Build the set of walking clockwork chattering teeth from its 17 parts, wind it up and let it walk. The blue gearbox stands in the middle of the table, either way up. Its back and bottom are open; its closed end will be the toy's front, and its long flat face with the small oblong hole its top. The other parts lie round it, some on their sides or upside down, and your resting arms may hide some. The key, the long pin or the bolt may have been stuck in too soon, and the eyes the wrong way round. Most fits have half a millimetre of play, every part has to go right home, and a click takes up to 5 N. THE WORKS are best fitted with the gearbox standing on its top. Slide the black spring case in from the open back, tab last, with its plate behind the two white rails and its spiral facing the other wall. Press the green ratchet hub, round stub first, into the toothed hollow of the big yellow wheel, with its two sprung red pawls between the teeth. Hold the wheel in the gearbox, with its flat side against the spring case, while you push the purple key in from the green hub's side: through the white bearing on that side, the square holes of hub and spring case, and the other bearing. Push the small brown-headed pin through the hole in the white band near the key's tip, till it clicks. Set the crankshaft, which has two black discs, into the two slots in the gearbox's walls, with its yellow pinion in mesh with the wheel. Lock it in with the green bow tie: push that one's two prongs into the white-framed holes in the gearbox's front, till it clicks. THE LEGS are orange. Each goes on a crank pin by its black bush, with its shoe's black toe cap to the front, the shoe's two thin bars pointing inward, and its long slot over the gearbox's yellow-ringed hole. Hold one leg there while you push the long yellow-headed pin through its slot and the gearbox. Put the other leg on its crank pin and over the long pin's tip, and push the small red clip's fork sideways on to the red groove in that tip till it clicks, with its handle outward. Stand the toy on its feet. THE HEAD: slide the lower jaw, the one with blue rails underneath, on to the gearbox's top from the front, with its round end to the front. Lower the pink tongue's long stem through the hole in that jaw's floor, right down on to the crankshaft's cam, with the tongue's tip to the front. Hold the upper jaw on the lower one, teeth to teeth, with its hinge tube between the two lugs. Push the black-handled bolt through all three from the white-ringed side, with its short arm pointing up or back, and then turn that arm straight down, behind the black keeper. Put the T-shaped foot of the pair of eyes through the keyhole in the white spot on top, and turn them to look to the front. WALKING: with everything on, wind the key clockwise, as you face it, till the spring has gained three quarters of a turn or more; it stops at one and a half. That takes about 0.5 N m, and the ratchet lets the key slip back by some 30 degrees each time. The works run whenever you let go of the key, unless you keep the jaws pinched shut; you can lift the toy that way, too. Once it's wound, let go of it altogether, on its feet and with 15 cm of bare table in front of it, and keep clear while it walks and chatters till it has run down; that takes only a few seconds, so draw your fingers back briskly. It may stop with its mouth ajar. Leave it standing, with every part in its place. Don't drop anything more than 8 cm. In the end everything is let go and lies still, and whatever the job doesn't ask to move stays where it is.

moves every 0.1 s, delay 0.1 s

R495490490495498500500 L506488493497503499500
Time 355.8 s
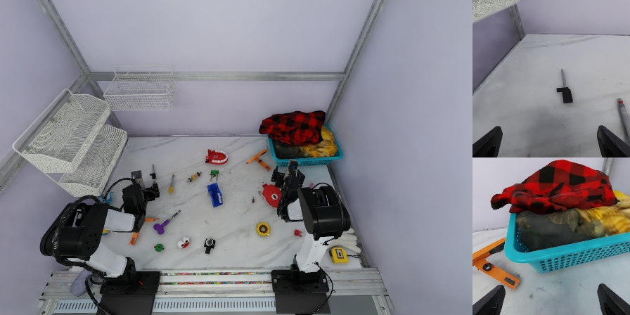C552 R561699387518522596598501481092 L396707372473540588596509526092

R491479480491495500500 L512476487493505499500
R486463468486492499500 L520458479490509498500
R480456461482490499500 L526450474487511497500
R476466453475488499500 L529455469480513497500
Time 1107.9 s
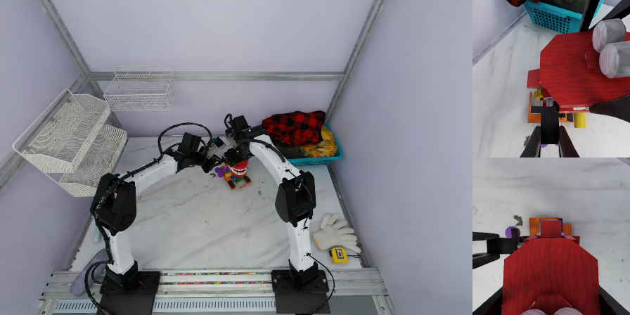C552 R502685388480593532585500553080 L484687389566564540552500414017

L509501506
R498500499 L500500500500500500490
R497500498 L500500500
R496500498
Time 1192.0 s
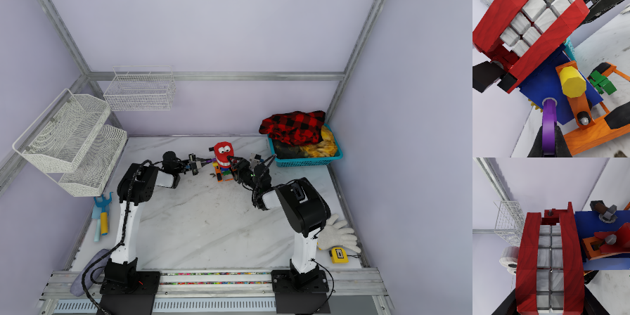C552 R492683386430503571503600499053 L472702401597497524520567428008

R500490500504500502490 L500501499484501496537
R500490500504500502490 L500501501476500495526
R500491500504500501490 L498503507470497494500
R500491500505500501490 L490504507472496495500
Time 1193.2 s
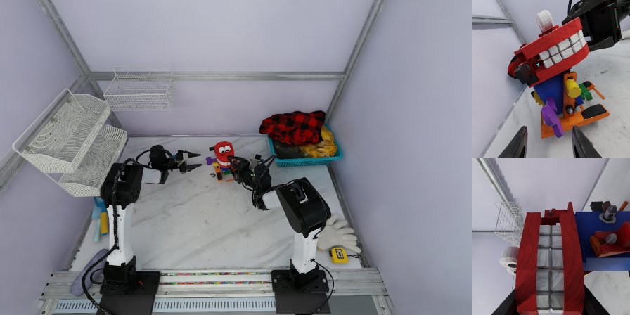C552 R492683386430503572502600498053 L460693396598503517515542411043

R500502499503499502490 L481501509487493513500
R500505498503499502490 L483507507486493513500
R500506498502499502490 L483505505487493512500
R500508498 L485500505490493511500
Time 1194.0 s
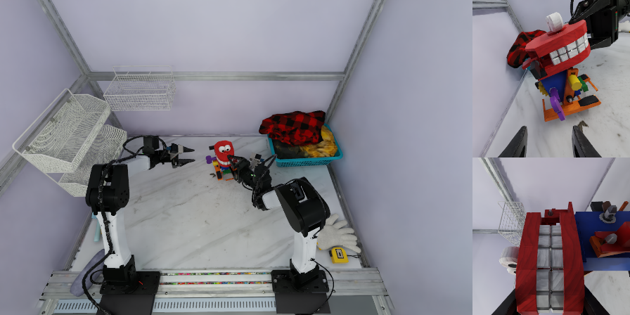C552 R492682387430500572501600501053 L454688397597516517510537408043

R501523497 L493501507495493505500
R501522497 L493500508496494505500
R501519496 L494499507496494505500
R502517496 L495500505497495504500
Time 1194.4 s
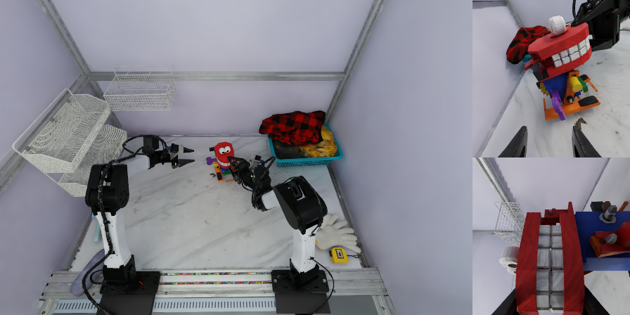C552 R492685387430501572502600500053 L453689398596519519511535407043

R502514496 L497502502497497502500
R501512496 L499504500
R501513496 L500505500
R501514496 L500504500
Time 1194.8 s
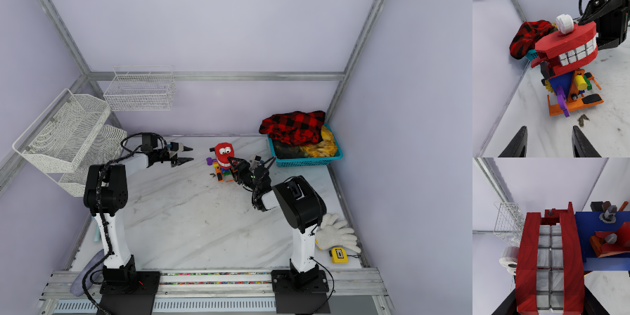C552 R493686387430501572502600500053 L452688399595522522514535407043

R501512496 L500503499
R501505497 L500503499
R500504498 L500503499
R500503499 L501503499
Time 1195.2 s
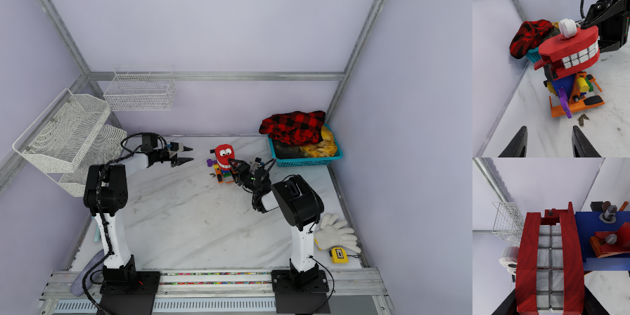C552 R493688386430501572501600500053 L452688399595522522514535407043

R500503499 L501503499
R500503499 L501503499
R500503499 L501503499
R499503499 L501503499
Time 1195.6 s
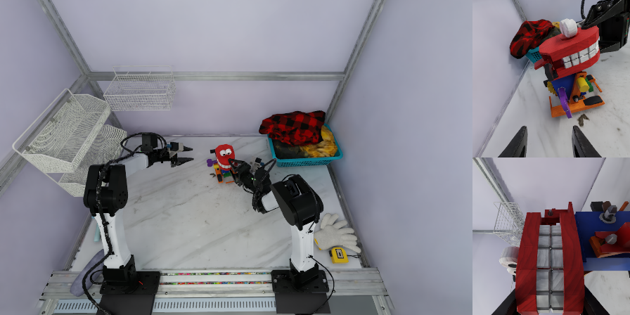C552 R493688386430500572500600500053 L452688399595522522514534407043

R499502499 L501503499
R499502500 L501503499
R499502500 L501503499
R499502500 L501503499
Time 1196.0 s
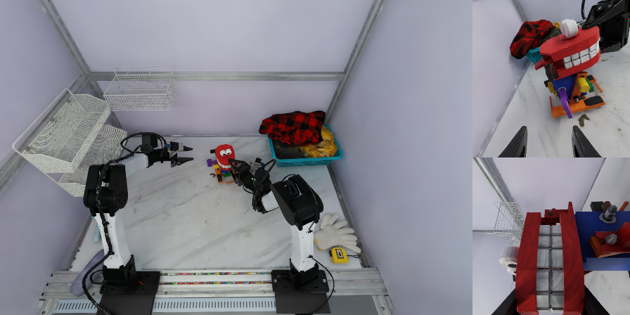C552 R493688386430500572500600500053 L452688399595522523514535407043

R499502500 L501503499
R500502500 L501503499
R500502500 L500503499
R500502500 L501503499
R500502500 L501503499
R500502500 L500503499
R500502500
R500502500
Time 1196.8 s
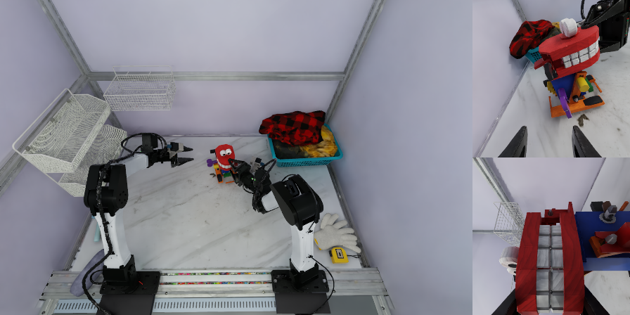C552 R493688386430500572500600500053 L452688399595522522514534407043

R499504500
R499507500
R500509500
R500511500
R500513500
R500514500
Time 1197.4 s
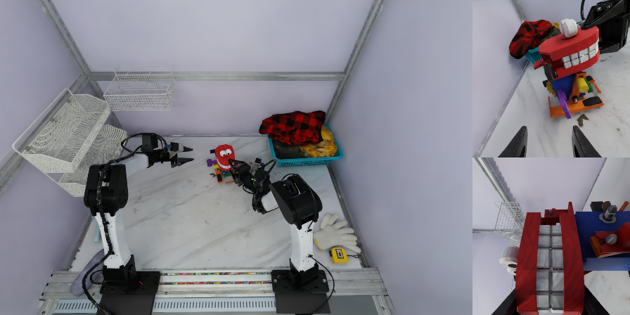C552 R493688386430498571499600502053 L452689399595522522514534407043

R500514500
R501513500497500499490
R501512500496500499490
R501512500496500499490
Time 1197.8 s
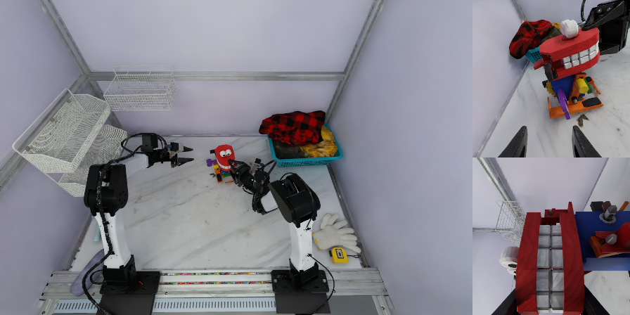C552 R493689386430497571499600503053 L452689399595522522514534407043

R500512500496500499490
R500512500496500499490
R500512500496500499490
R500511500496500499490
R500511500495501499490
